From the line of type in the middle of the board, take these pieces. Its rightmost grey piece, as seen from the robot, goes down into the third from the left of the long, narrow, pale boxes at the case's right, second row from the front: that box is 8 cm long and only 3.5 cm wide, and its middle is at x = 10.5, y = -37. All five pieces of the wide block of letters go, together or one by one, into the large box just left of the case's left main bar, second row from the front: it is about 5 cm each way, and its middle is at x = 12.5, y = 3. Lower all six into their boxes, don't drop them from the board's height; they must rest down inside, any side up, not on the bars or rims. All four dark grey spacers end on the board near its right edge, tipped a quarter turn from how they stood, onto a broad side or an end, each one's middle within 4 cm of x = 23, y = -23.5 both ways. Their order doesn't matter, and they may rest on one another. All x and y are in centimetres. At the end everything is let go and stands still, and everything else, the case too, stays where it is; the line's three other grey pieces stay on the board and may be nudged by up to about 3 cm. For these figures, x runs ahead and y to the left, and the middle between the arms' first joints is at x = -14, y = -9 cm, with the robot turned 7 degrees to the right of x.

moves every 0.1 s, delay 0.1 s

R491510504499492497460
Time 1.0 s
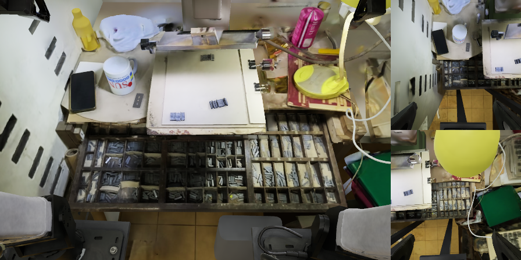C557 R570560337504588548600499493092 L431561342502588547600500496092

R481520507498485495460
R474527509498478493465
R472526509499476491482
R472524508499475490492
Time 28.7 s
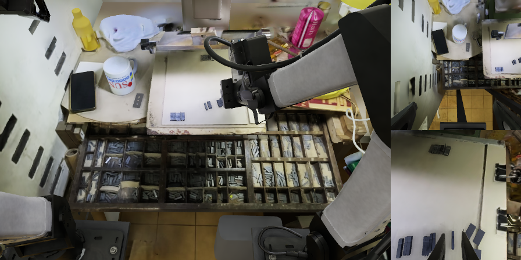C557 R523630366486572568598500520017 L431561342502588547600500496092

R499504498498500500500
R499507498
R499509497497500500500
R500509497497499499500
R500508498
R499508498497499499500
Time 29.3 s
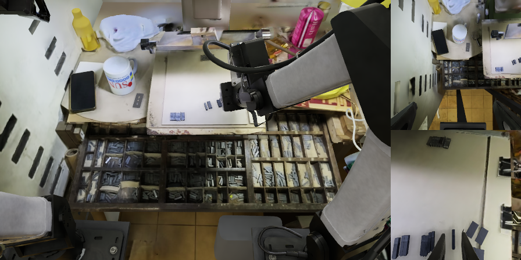C557 R522633366487574566598500520017 L431561342502588547600500496092

R499507498
R499503499
hold
hold
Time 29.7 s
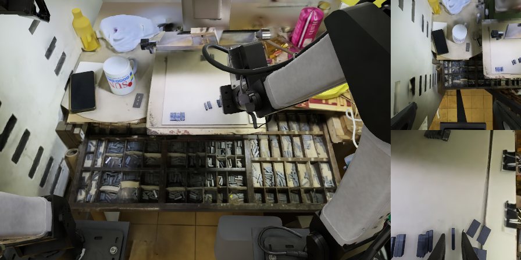C557 R523635365487576564598500520017 L431561342502588547600500496092

hold
R499500500500499500495
R499499500500499500495
R499499500500499500495
R499499500500499500495
R499499500500500500495
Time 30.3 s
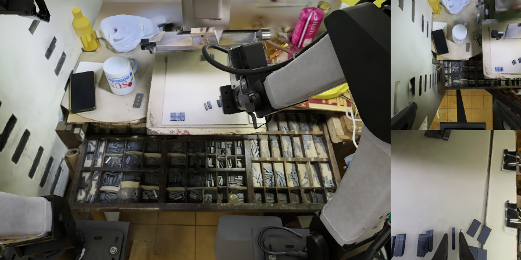C557 R522635365487576564598500520009 L431561342502588547600500496092

R500499501500500500495
hold
hold
hold
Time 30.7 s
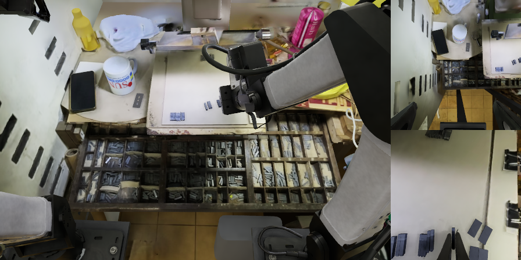C557 R522635365487576564598500520003 L431561342502588547600500496092

hold
R500499501500500500508
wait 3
R499484505504500502500
R497470508508500503500
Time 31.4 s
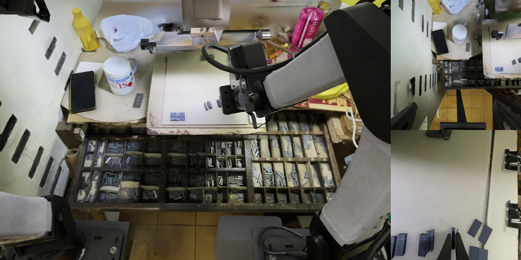C557 R522635365487576563598500520003 L431561342502588547600500496092

R496468509509500504500
R496463511511500504500 L512508503501499500460
R496464510511500504500 L524517506501498500460
R496462510511500505500 L532523505501495500460
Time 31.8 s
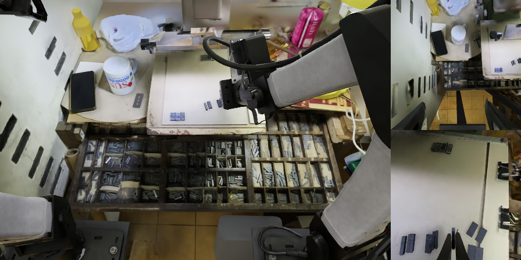C557 R522629366486573567598501520003 L434562343503588548600500494062

R497469508509500504500 L519515500501493500476
R510478499504502503500 L516514500502491500488
R523486490498503501500 L520516503503491500500
R532489484496504501500 L528522504502492500500
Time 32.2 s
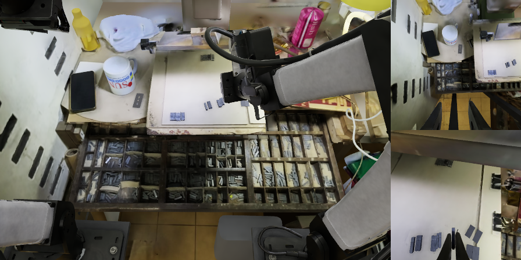C557 R523624366485570570598502520003 L444569345504587549600499494030

R524492488498503502500 L516516502501492500500
R523499485496502501500 L515516502502491501500
R526506480493502501500 L520517505503491501500
R534508477493503501500 L527522505503491501500
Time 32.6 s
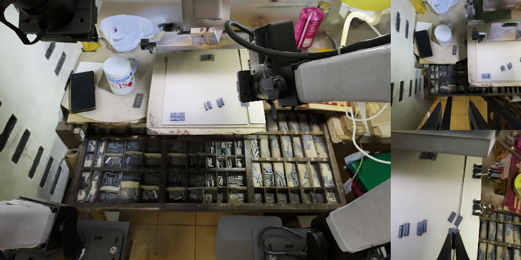C557 R532622362489575566599502514003 L454575346503586550600498497030

R523503485497502501500 L515516504502491501500
R521505484496501501500 L514519505501491501500
R524509481494501501500 L519521507502491501500
R532512477492503500500 L527526508501492501500
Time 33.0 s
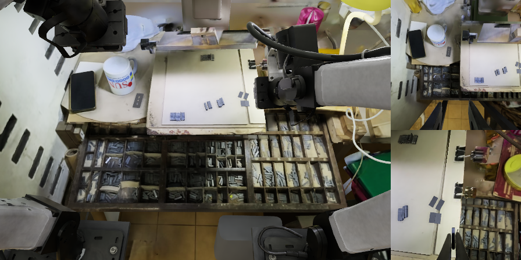C557 R542624356492580560600503509003 L463580348502585553600497501030

R521507483495501500500 L516520505500492502500
R519509484496500500500 L516520506501492502500
R522513482495501501500 L520520507503492502500
R528519478492503500500 L527526508503492502500
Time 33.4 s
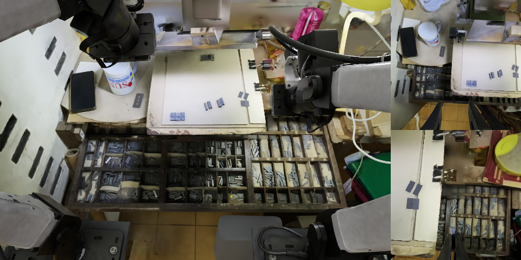C557 R551628351495584553600504504003 L472587349500584554600497504030

R518514483495501501500 L515520505501492502500
R514520486496499501500 L515519506502492502500
R513529484496499501500 L520519508504492501500
R516537481495500501500 L528525508503493502500
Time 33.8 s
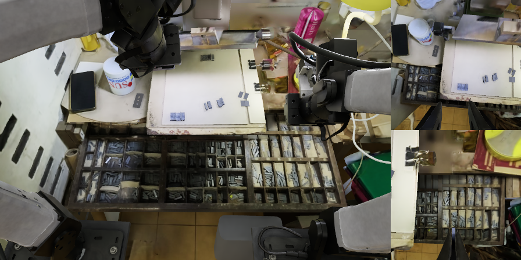C557 R558632347497587549600504500003 L481593351498584555600497508030

R510529483496499501500 L516520505502494502500
R505530487497498501500 L516518506503493502500
R502534491 L521517509504493501500
R502544487 L528523509504493502500
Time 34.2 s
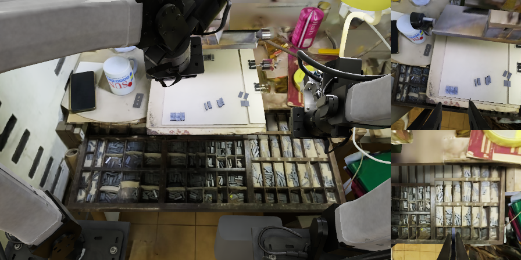C557 R562642344497588547600503499003 L490601352496583555599497511030

R501534485497499501500 L520514509504494501500
R499533486497499501500 L522508512506493499500
R499535491 L526507516507493498500
R499544488 L533514516507493499500
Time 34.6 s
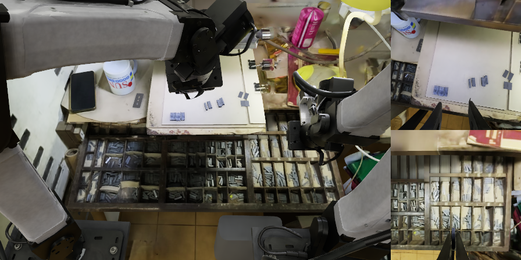C557 R563653344498588547600503500003 L498609353493583555599499515030

R498533484496500502500 L522511511505495500500
R498531486497500502500 L521512512505495500500
R498533492 L523513516506495499500
R498540489 L527519517506496499500
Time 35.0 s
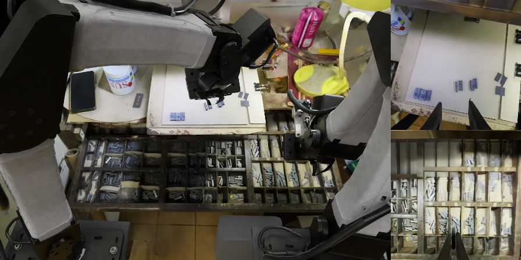C557 R563664343498588547600503500003 L506616356491582556598498518030

R498531487496499502500 L519516511504497500500
R499523493 L512513511504497501500
R500518501 L510509514504497500500
R500518502 L509511514504498500500
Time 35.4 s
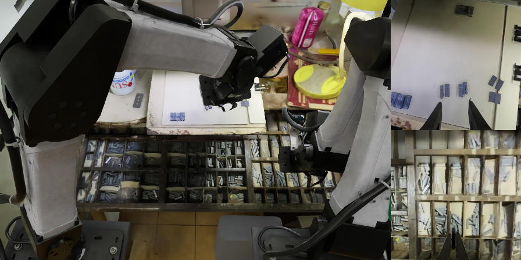C557 R563675339497590544600503500003 L512623358490582557598498520030

R499516500 L506511512504498500500
R499512501 L504509511503498501500
R500510501 L503507509503498501500
R500508501 L503506509503498501500
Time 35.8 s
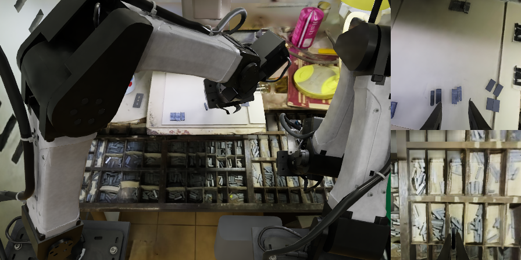C557 R563680339497590544600503500003 L514628360491581557598497520030

R500508501 L503504510503499501500
R500507501 L503504510503499501500
R500508501 L504504510503499500500
R499505500 L503502509503499500500
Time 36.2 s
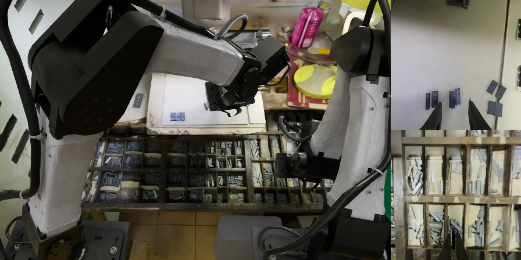C557 R563683339497590544600503500003 L515631360491581557598497520030

R499502500 L502499508503499501500
L501498507503499501500
L501498507503499501500
L501498507503499501500
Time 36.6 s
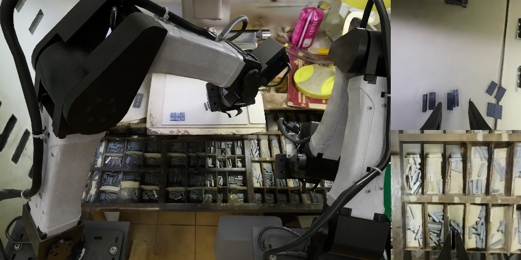C557 R563684339497590544600504500003 L515631361491581558598497520030

L501498507503499501500
L500498506
L500498504
L500498502
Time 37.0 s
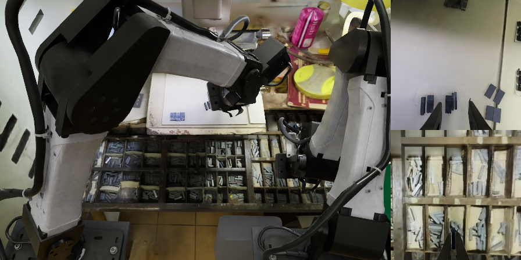C557 R562684340496589545600504501003 L516631362490580559598497520030

hold
hold
hold
hold
